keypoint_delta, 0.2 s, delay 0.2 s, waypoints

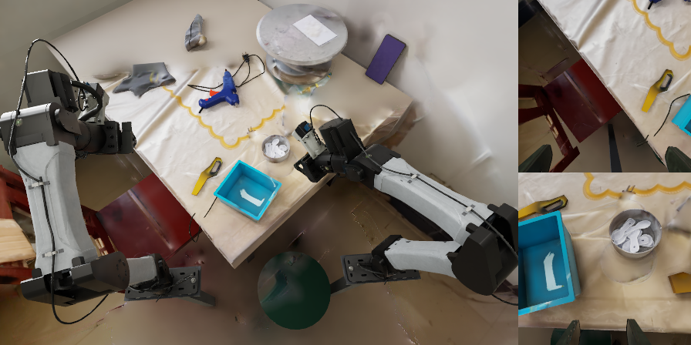R 107 707 402, -51 76 42, 72 11 68, 38. L -353 555 376, -4 88 48, 100 1 6, 92. Camera 870, -2 88 47, 100 2 0

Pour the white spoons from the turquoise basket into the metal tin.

R540450500511501524529499516 L499500499502499502501500502
